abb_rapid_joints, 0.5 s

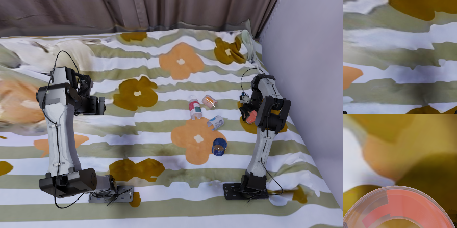R joints -14 139 121 -86 6 -33, 394 -432 27, -27 -5 -96, 33 -94 -4, 88. L joints 12 78 100 -85 6 12, 276 352 299, 45 -1 -89, -1 -100 1, 92. Camera -156 39 899, 55 -1 -83, -2 -100 0
T_ROB_R: MoveAbsJ [-14.2,139.3,120.6,-85.7,6.4,-33.1], vmax, fine, tool0;
T_ROB_R: g_MoveTo 88.2;
T_ROB_L: MoveAbsJ [12.4,78.5,100.1,-85.5,6.3,11.6], vmax, fine, tool0;
T_ROB_L: g_MoveTo 92.2;

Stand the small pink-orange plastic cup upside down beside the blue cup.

T_ROB_R: MoveAbsJ [-13.3,139.9,121.1,-84.9,7.7,-31.6], vmax, fine, tool0;
T_ROB_R: g_MoveTo 73.1;
